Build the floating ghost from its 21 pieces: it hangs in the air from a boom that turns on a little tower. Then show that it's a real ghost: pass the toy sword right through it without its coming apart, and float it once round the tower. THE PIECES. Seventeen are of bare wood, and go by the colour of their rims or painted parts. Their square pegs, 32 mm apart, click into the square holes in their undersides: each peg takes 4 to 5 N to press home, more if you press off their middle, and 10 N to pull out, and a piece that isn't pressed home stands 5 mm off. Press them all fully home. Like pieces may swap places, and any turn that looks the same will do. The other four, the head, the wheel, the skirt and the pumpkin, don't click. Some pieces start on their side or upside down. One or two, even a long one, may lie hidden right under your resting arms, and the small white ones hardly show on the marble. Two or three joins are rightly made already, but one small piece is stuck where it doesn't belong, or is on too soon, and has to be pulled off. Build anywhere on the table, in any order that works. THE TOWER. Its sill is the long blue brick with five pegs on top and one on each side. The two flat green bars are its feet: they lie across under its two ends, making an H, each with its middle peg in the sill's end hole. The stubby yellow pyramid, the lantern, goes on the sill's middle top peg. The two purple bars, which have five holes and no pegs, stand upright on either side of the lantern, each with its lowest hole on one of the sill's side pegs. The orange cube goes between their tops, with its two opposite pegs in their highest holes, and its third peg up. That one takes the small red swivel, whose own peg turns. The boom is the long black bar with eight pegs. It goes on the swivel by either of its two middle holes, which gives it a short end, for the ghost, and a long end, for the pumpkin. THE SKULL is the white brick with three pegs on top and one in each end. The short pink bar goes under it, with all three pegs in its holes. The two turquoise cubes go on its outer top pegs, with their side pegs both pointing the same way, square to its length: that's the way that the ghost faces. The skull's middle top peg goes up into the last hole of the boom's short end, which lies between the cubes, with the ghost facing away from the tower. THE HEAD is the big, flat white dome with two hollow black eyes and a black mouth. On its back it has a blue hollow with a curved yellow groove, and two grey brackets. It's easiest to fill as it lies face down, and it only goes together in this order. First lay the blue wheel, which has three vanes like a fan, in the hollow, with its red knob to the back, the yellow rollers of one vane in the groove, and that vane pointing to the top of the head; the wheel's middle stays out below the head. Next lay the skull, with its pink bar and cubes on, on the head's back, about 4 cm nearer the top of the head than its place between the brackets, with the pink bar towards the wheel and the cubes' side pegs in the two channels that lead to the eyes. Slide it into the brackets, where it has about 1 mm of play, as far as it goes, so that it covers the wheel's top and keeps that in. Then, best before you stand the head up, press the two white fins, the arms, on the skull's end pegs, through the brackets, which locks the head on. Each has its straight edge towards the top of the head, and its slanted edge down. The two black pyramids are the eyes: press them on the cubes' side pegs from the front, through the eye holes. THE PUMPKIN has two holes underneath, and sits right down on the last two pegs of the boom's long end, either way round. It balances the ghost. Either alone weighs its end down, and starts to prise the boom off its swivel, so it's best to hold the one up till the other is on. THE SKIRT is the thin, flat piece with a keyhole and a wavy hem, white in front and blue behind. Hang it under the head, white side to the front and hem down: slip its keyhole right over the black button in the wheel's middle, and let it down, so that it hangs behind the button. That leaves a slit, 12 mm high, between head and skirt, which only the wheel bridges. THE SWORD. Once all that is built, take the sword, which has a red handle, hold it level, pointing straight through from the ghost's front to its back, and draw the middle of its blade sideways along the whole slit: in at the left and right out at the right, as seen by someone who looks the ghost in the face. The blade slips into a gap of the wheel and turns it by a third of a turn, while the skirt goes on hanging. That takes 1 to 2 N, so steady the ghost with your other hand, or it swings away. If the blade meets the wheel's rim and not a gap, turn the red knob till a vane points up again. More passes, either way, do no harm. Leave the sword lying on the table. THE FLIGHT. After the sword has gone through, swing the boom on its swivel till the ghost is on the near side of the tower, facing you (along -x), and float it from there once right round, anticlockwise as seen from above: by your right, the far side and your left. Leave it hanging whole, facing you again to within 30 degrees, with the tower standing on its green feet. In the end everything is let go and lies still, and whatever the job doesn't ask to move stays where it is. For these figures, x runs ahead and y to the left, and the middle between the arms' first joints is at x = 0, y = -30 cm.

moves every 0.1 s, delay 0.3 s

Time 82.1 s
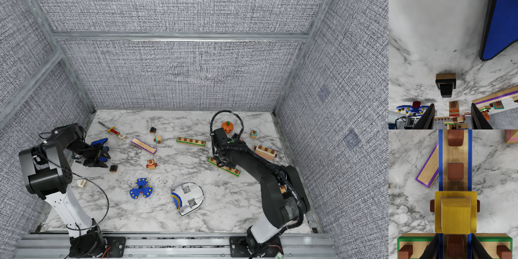C550 R538700368517590540589504454031 L397707366545589506500493600044

R467495508499494497490
R474496505500495497490
R475498505500496497490
R475499506499496497490
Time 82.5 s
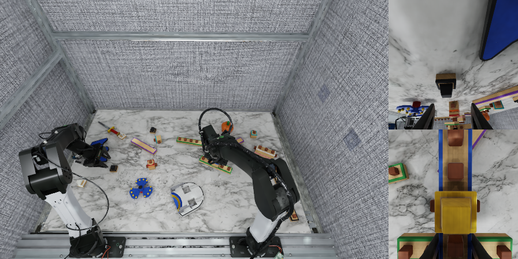C550 R527699371515591539592502460031 L397707366545589506500493600044

R468499510500495497490
R475499507500495497490
R475500506500495497490
R474502507500495496490
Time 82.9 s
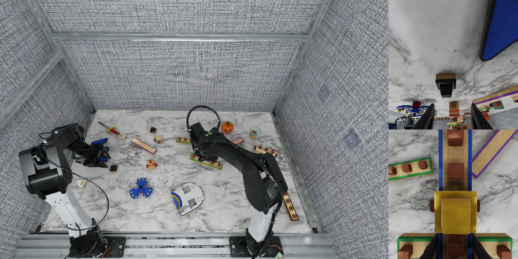C550 R516699374512591540594503467031 L397707366545589506500493600044

R469503509500494497490
R478503505500495497490
R484503503500496496490
R487503503500496496490
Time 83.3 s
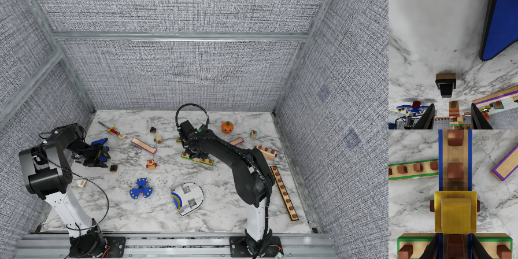C550 R505699378509591541596503473031 L397707366545589506500493600044

R485504505500496496490
R486504503500496496490
R491506501500496496490
R495506500500497497490
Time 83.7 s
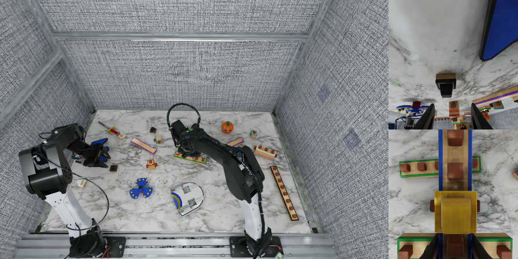C550 R497700380507591541597503477031 L397707366545589506500493600044

R498506500500498497490
R497506502501498497490
R496505502501498498490
R496505502
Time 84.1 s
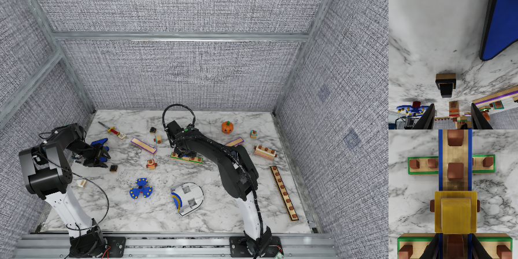C550 R493703381506591541598502480031 L397707366545589506500493600044

R497505502
R498504502
R499503501
R500503500
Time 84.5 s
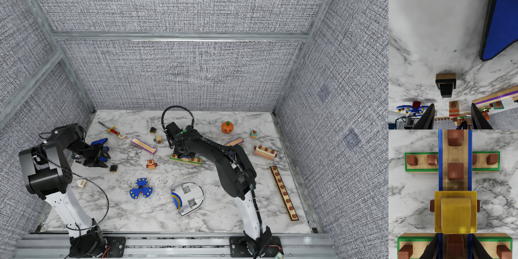C550 R492705381507591540598501481031 L397707366545589506500493600044

R501503499
R501503499
R501503499
R501503499
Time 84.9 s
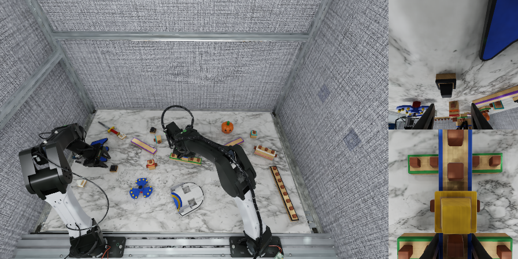C550 R492705382506591541598502481031 L397707366545589506500493600044

R501503499
R501503499
R502503499
R502503499
R503503499
R504503499
R504503499
R504503499
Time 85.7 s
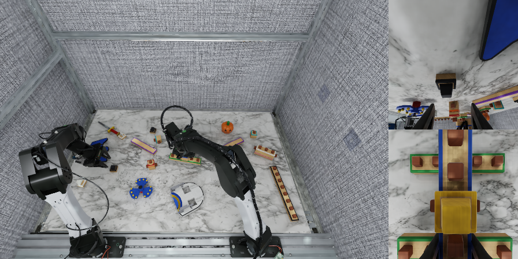C550 R491705382506591542598502482031 L397707366545589506500493600044

R504503499
R504503499
R504503499
R504503499
R504503499
R503503499
R502502499
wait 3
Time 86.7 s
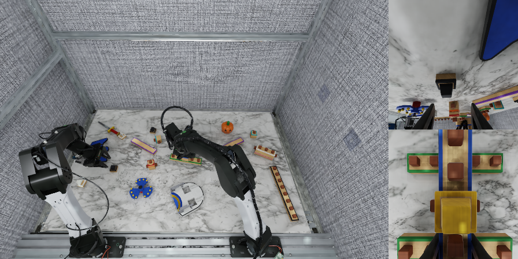C550 R492706381507591542598501482031 L397707366545589506500493600044

hold
R500502500
R500504500
R500506501499500499490
R500507501
R500505501
hold
R499497502
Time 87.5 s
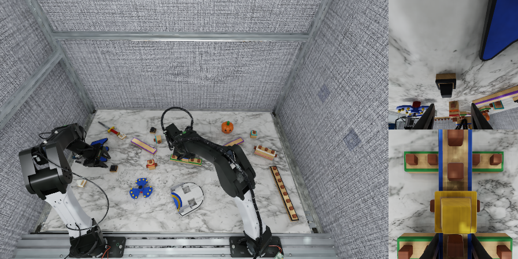C550 R492707381508591541598500482031 L397707366545589506500493600044

R499497501
R499497501
R499497501
R499497501
R499497501
R499497501
R499497501
R499497501
R499497501
R499497501
R499497501
R499497501
R499497501
R499497501
R499497501
R499497501
R499497501
R499497501
R499497501
R499498501
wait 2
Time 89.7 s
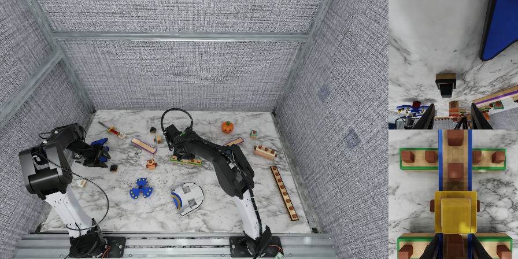C550 R492708381508591541598499482031 L397707366545589506500493600044

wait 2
R501501499
R502502499
R502502498499499499490
R502503498
R502504498
R503505498
R502505498
R502506498
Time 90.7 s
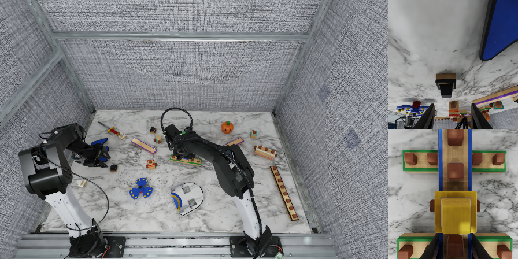C550 R492708382508591541598499482031 L397707366545589506500493600044

R502506498
R502506498
R502506498
R503506498
R502506498
R502505498
R502505498
R502505498
R502505498
R502504499
R502504499
R502503499
R502503499
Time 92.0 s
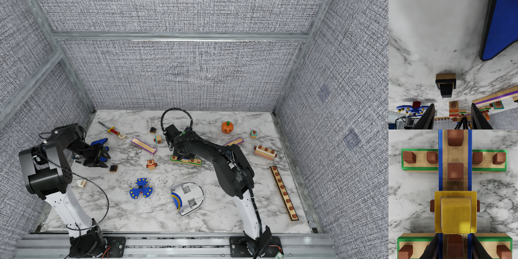C550 R492708381508591541599499483031 L397707366545589506500493600044

R502503499
R501503499
R501502499
R501502499
R501502499
hold
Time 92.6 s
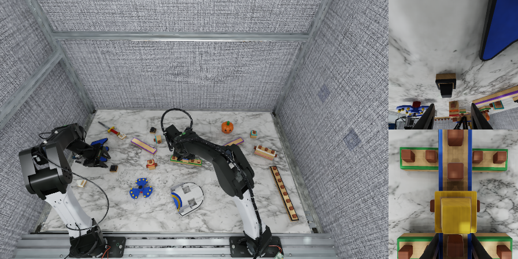C550 R492709381508591541599499483031 L397707366545589506500493600044

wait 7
R500502500
R500503500
R500504500
R500503500
R500502500
R499502500
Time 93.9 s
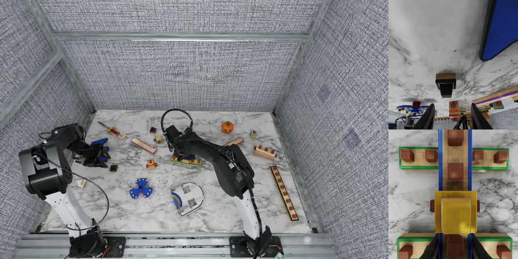C550 R492709381508591541599498483031 L397707366545589506500493600044

R499502500
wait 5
R499505498
R500510496499501501490
R503517489495500500490
R505522482490500499490
R506526475486499499490
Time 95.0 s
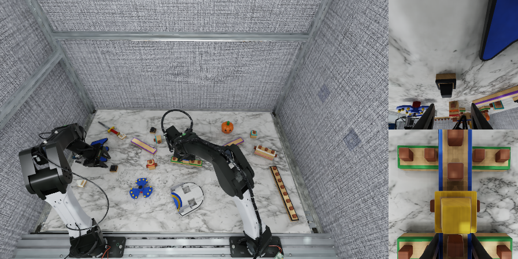C550 R492710381509591541599498483031 L397707366545589506500493600044

R507529470483499498490
R509532467482498497490
R511535465480498496490
R512537464478498496490
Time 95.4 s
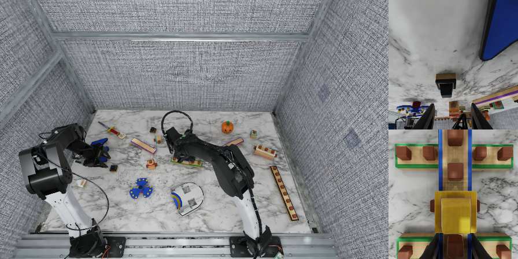C550 R492712381508591542599499483031 L397707366545589506500493600044

R513538462477498496490
R512537462477498496490
R512537462476498496490
R511537462477498495490
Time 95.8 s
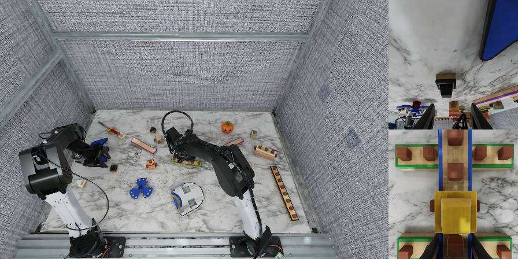C550 R492712381508591542598499483031 L397707366545589506500493600044

R509538461477497493490
R510539461479497493490
R511541462480497494490
R514540463479498495490
R515539464478499495490
R515539464478499495490
R513539463478498495490
R513539463478498495490
